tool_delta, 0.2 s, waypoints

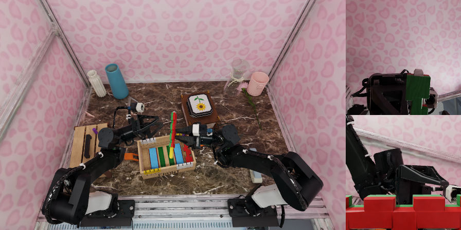R -3 636 340, -97 -23 2, 8 -25 97, 18. L -69 632 389, 94 -23 24, -19 -96 -19, 63. Camera 940, -2 83 55, 100 2 0

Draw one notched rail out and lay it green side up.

R500501500500500499482 L492513501495499504501
